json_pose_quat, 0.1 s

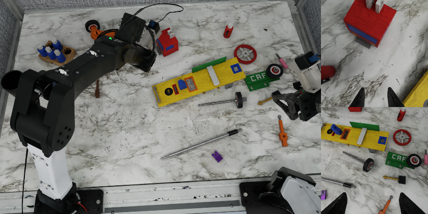R 236 -309 212, 58 33 -75, 49 -87 -1, 70. L 446 51 82, 42 -36 -83, -60 -80 5, 31. Camera -24 27 790, 38 -1 -93, -5 -100 -1
{"right": {"position": [0.236, -0.309, 0.212], "rotation": [0.094, -0.904, -0.238, -0.343], "gripper": 0.070}, "left": {"position": [0.446, 0.051, 0.082], "rotation": [0.113, 0.910, -0.297, 0.266], "gripper": 0.031}}

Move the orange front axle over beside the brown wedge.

{"right": {"gripper": 0.071}, "left": {"position": [0.465, 0.094, 0.096], "rotation": [0.083, 0.931, -0.165, 0.314]}}
